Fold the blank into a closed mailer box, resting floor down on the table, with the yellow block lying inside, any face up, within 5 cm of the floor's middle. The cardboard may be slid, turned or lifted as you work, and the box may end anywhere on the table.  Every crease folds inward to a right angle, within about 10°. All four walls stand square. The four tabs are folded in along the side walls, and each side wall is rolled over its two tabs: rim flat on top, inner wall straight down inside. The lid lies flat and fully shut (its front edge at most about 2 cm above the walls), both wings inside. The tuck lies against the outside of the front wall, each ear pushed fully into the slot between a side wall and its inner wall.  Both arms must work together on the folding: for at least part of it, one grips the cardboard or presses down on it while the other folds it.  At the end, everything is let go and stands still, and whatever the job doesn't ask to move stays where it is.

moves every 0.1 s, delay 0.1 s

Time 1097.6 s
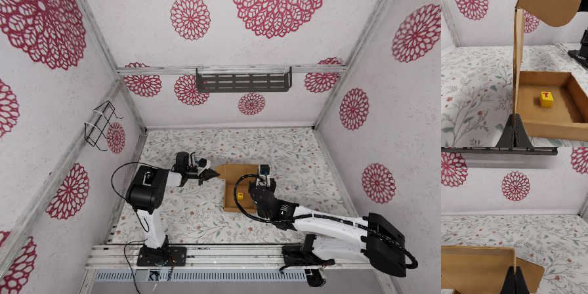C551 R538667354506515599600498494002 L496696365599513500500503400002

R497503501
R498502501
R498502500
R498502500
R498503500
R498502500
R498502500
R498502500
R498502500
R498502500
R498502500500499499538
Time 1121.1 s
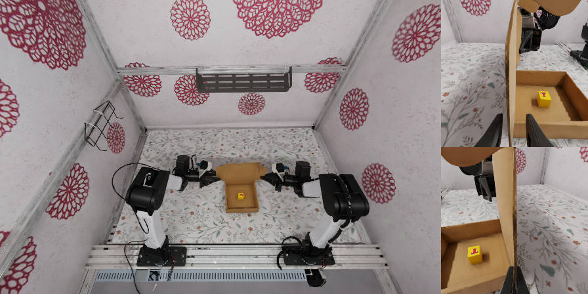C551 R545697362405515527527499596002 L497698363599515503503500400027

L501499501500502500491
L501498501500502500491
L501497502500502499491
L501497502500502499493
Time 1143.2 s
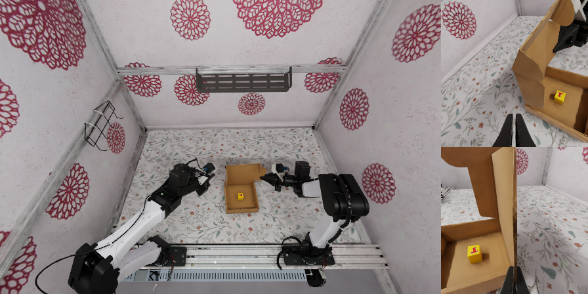C551 R545697361405515526526498597002 L490673352568545558553524419004

R502501502 L503485515499516498500
R501501502 L502487515498515498500
R501501502 L501489515498515499500
R502501502 L500491515498515499500
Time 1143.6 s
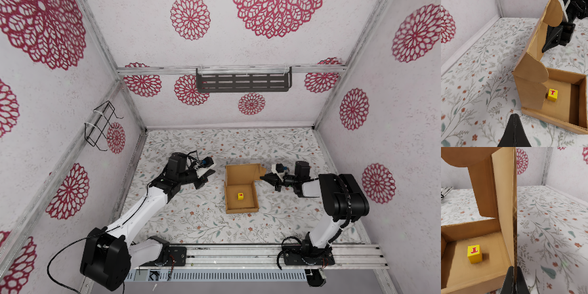C551 R545697361405515526526498597002 L491674356578547542538517409000

R502501502 L500493515498515500500
R502501502 L499495515497515500500
R501501502 L498496515497515501500
R501501502 L497497514496515501500
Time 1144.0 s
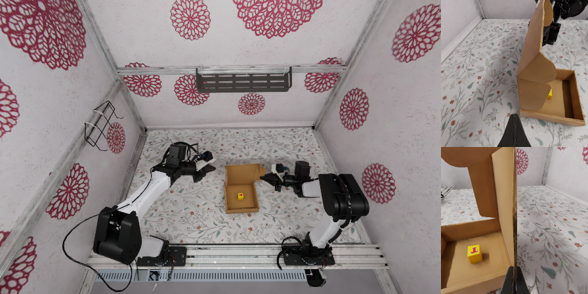C551 R545697361405515526526498597002 L492675360584548525522511403000

R502501502 L497499513496515502500
R502501502 L497498507497510502500
R501501502 L496500506497509502500
R501501502 L495500505497509502500
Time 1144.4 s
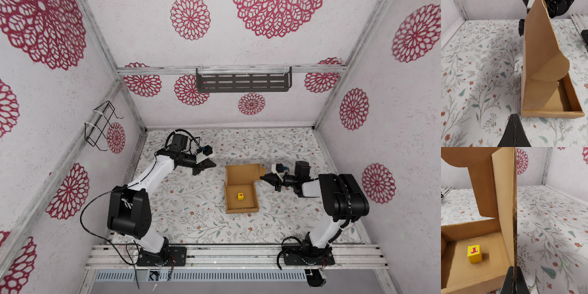C551 R545697361405515526526498597002 L492675364587549509507506400000

R501501502 L495499510497509502500
R501501502 L494502509496508502500
R501501502 L494502506495508503500
R501501502 L494502506495508503500
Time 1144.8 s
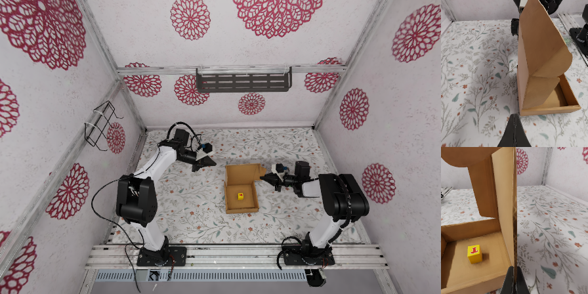C551 R545697361405515526526498597002 L492676366587549498497503400000

R501501502 L495501505496506503500
R501501502 L494501501497504503500
R501500502 L494499498497501503500
R501500502 L495497500
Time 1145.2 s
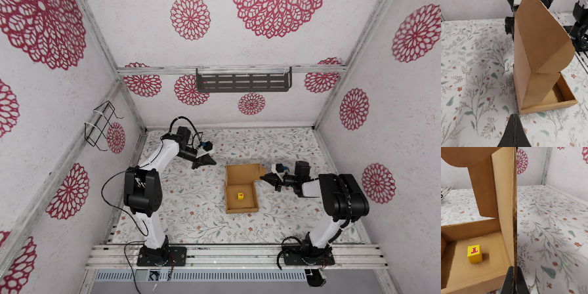C551 R545697361405515526526498596002 L492677368586549491489500401000

L495497503
L495497504
L495497505
L495497505
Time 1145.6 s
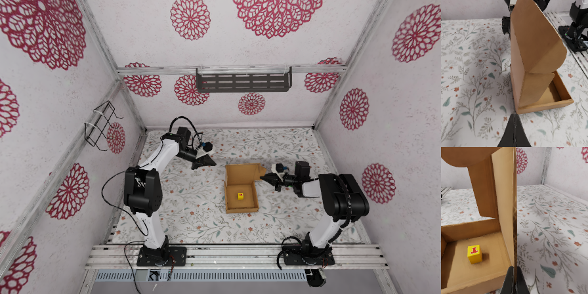C551 R545697361405515527527498596002 L492677367586549489488499401000

L495497505
L496497506
L496497506
L495497506
L495497506
L495498506
L495498506
L495498506
L495498506
L495498506
L496499505
L497501502
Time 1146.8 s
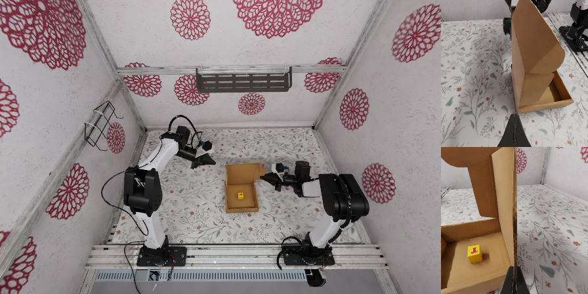C551 R545697362405515527527498596002 L491676368586549490489500401000

L498503501
L499504501
L499503501
L499503501
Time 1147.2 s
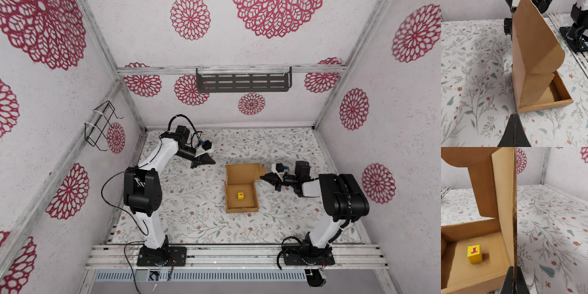C551 R545697362405515527527498596002 L491676368586549490489500401000

L499503501
L499503501
L499503501
L499503501
L499503501
L499503501
L499502501
hold
